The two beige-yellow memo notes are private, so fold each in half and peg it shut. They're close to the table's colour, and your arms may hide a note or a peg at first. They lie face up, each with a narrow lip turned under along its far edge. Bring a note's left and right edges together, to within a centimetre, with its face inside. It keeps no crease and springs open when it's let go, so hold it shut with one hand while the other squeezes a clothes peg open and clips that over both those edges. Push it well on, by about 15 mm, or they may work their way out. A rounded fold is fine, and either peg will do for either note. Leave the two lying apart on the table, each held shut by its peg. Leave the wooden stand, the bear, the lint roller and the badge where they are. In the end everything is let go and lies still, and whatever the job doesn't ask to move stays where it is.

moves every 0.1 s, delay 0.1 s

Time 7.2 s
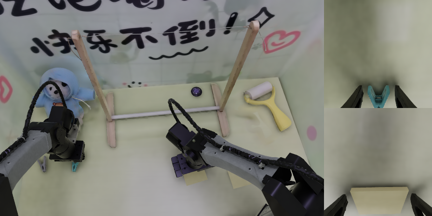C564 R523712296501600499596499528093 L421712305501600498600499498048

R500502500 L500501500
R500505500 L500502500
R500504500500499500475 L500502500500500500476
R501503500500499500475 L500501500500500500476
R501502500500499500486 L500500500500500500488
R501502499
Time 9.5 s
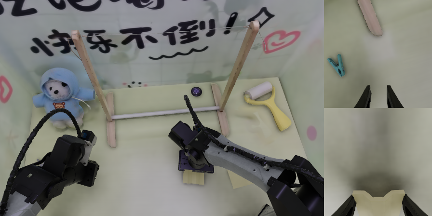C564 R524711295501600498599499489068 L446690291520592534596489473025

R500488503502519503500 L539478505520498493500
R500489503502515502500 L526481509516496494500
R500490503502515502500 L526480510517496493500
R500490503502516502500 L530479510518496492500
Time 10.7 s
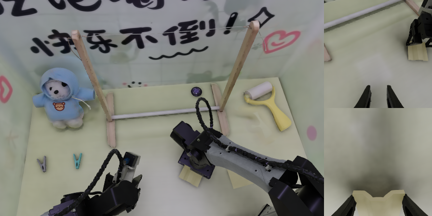C564 R525711295500600498587499451068 L479685285537572559589490456025

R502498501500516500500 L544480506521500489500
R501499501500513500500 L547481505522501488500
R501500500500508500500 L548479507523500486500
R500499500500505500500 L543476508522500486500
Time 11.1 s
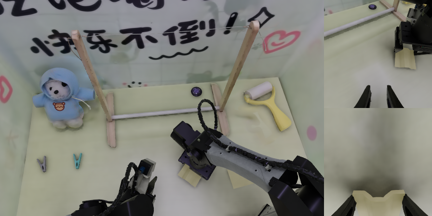C564 R526711295500600498581499441068 L492686283543561566587493451025

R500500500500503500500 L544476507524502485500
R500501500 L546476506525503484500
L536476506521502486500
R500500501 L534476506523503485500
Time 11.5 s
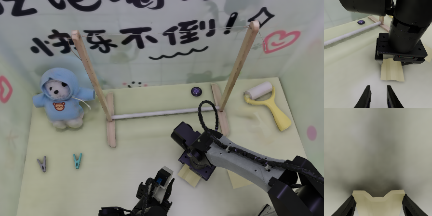C564 R526712295500600498580499440068 L505688283551547573583496444025

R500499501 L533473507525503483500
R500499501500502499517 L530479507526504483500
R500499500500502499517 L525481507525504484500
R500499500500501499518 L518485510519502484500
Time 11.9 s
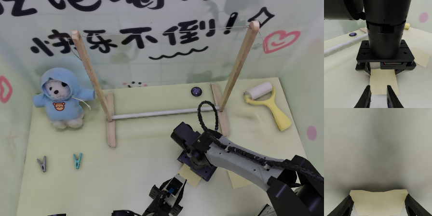C564 R526713295500600498579499439080 L514692283558530576579503438025

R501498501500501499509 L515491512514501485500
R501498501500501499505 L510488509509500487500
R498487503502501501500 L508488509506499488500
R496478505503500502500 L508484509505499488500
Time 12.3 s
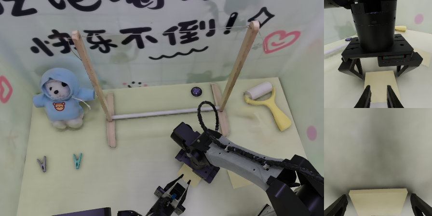C564 R526713295500600498579499438093 L517698284562520576577506436025

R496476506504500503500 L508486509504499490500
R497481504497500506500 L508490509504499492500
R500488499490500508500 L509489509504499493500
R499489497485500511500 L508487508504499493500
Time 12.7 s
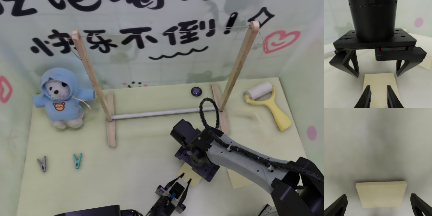C564 R525709296498600497578500437093 L518700285562517577577503437025

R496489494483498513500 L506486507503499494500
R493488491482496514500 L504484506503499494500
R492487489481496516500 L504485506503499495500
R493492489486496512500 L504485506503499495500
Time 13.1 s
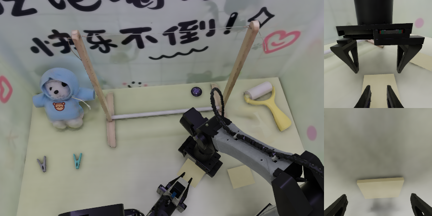C564 R525707296487598483576499435093 L518700286562516577578503437025

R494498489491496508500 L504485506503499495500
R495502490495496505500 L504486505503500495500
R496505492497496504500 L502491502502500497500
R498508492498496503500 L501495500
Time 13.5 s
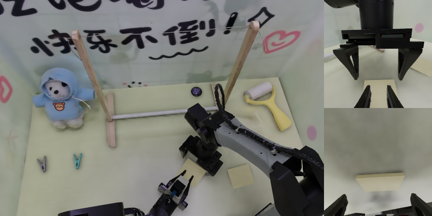C564 R525706295480595475576499436093 L519697287562512578578501438025

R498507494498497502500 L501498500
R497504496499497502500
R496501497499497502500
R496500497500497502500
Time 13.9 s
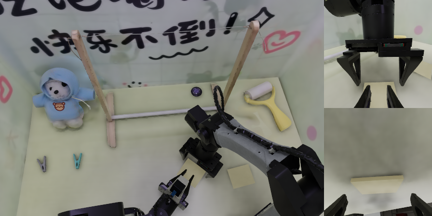C564 R525708294481594473577497436093 L519696287562511578578501438025

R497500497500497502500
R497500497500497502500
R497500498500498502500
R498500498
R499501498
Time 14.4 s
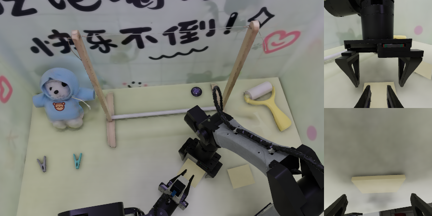C564 R524708294480594473578499438093 L519696287562511578578501438025

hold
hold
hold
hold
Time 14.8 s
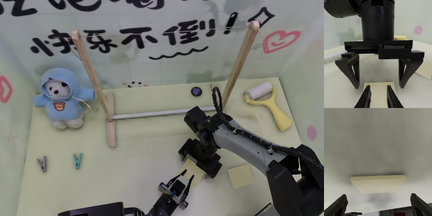C564 R524708293479594472578499438093 L519696287562511578578501438025

L494496495496498501500
L489491490491496502500
L476484486485494503500
L465483484481491504500
L468498489484492506500
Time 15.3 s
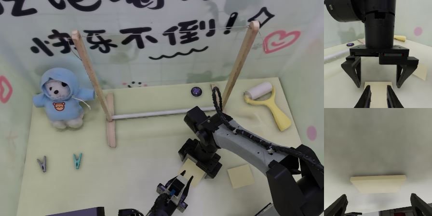C564 R524708293479594472578499438093 L517689285561516578579496439025

L461511493483491510504
L454522496481490514500
L455519496483491513500
L453511499484491510500
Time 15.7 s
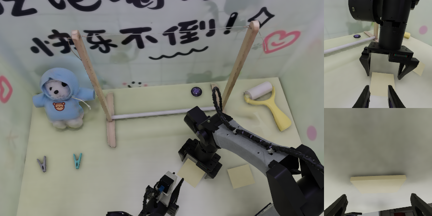C564 R524708293479594472578499438093 L508685283555531577583489445029

L450514500483491511500
L450515502483492511500
L448514503482492510505
L448514504482493510505
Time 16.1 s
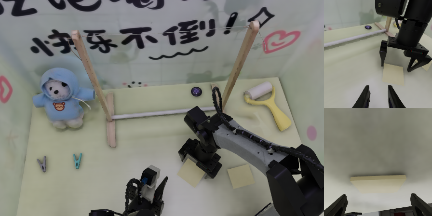C564 R524708293479594472578499438093 L496683284548544576587485453030

L449514504482493510500
L450513504482494510500
L452511504481495509500
L452509504481495508500
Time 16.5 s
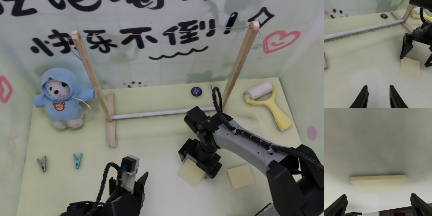C564 R524708293479594472578499438093 L481684287538558572592485463033

L453508504482495507500
L455508503482497507500
L456509503482498507500
L458509504482499507506
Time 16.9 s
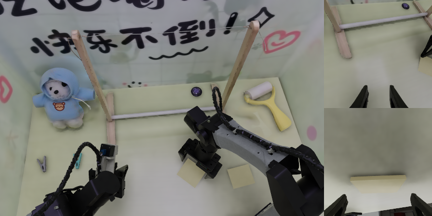C564 R524708293479594472578499438093 L465684292529571564596483476033

L460509504482500506506
L462508503482500506500
L463509504482501506500
L464511505481501506500
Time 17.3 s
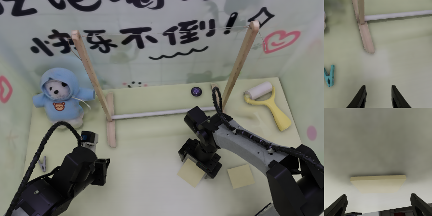C564 R524708293479594472578499438093 L450685297520582554598484487039

L467511504482501505500
L468511504481501504500
L468511505481500504500
L474510504484500504500
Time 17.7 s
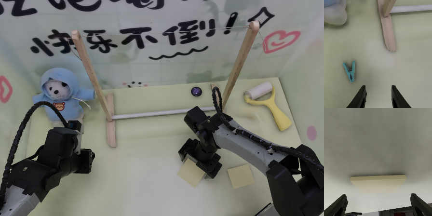C564 R524708293479594472578499438093 L437688301513591539599488496039

L475512503482500504506
L476513502481499504506
L480511502484498504500
L483513498483497504500
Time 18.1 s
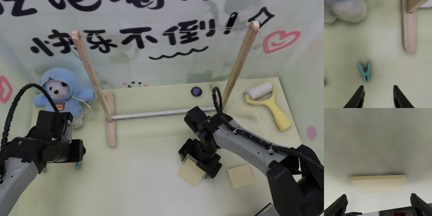C564 R524708293479594472578499438093 L428691305508597524600491503044

L485513496482497504500
L485512497483496504500
L489513495483496505500
L492513491484496505500
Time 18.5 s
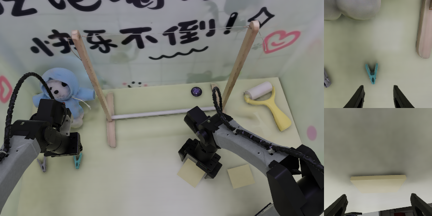C564 R524708293479594472578499438093 L424695307505599510600494507044

L494509491487496505500
L495509490491497504500
L496508491494497503500
L496510492495498502500
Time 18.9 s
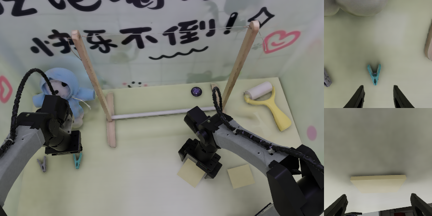C564 R524708293479594472578499438093 L424697308503600503599497509044

L497513492495498502500
L497516490495498502500
L496515490494498502500
L496512490495498502500
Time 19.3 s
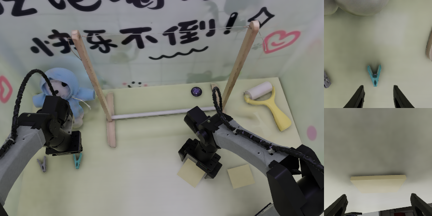C564 R524708293479594472578499438093 L423699307503600502599497510044

L497509492495498502500
L497508491495498502500
L496508490495498502500
L496508490495498502500
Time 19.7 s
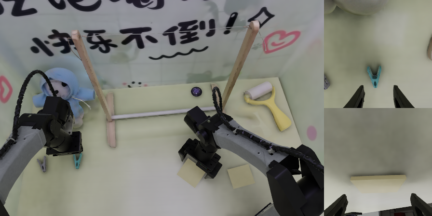C564 R524708293479594472578499438093 L423700307503600502599497510044

L497508491495498502500
L497505493496499502500
L498502496
L499500498
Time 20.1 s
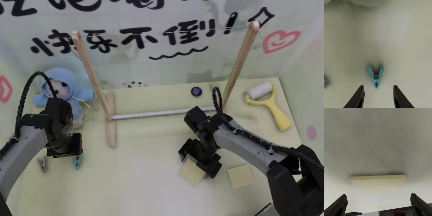C564 R524708293479594472578499438093 L423701306502600499599499511044

L500500498
L500500498
hold
hold
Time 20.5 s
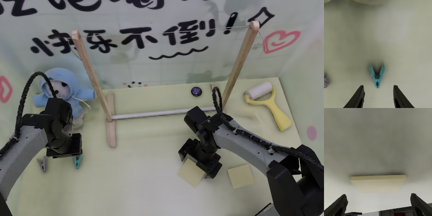C564 R524708293479594472578499438093 L422701306501600499599499511044

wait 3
L499508503
L498514506500499500500
L497518508
L496516510
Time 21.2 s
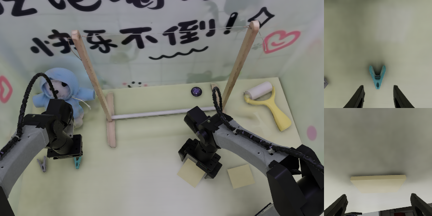C564 R524708293479594472578499438093 L422704305501600496599500512044

L497512510503499500500
L498510509504500500500
L499510507503500500500
L499510506
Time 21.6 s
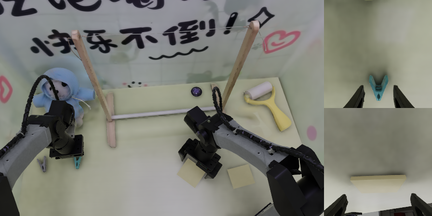C564 R524708293479594472578499438093 L422708306501600496599500512044

L499507506
L499507506
L499507506
L499506505
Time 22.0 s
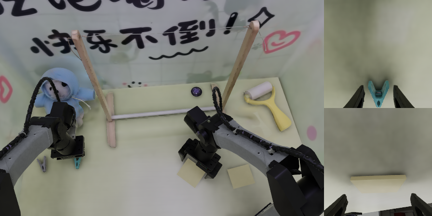C564 R524708293479594472578499438093 L422711307501600497599500512044

L499504504
L499501505
L499501505
L499500504
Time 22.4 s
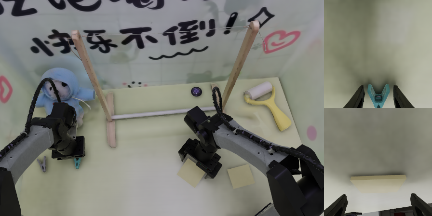C564 R524708293479594472578499438093 L422712307501600497599500512044

L499500504
L499500503
L499500503
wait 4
L500501501
L500502501
L500502501500500500480
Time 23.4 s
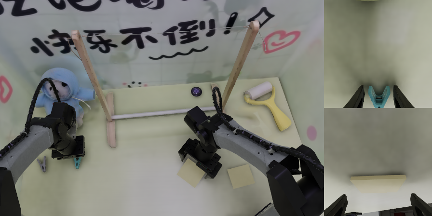C564 R524708293479594472578499438093 L422712307501600498599500513044

L500501501501500500480
L500500501501500500489
hold
hold
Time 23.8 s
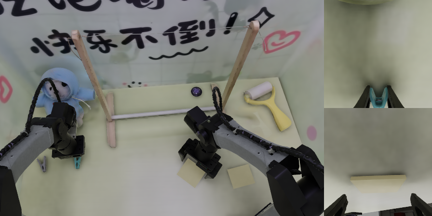C564 R524708293479594472578499438093 L422712308501600498599500513026

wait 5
L502488494501501500500
L505476489502502499500
L504470487501501500500
L502469488499500500500
L501480490
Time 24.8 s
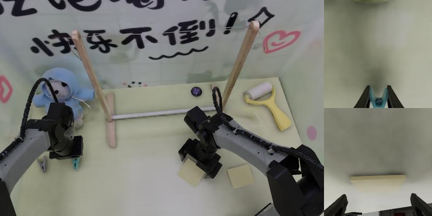C564 R524708293479594472578499438093 L421708306501600501599499513026

L502487495
L503490498
L503490501
L502490503
